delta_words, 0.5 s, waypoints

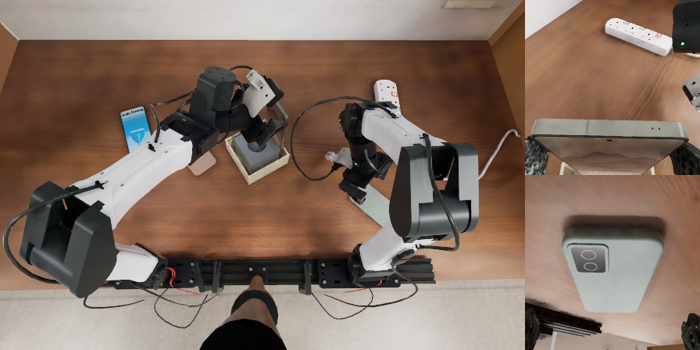R 288 740 231, 35 87 -33, 69 0 73, 90. L 33 596 368, 75 50 44, 51 0 -86, 78. Camera 806, 1 94 34, 100 -1 0

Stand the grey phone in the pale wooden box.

R open 1 L left 1 down 26 away 2 tipaway 0 close 41
